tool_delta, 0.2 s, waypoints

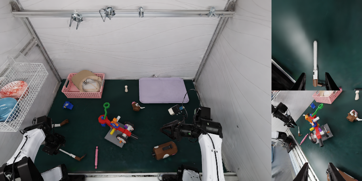R 138 647 311, -81 49 33, 57 50 65, 36. L -422 835 278, 4 100 2, 38 -3 93, 32. Camera 900, 0 76 65, 100 0 0

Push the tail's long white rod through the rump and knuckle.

R500500500500500500501 L501501502500500500501
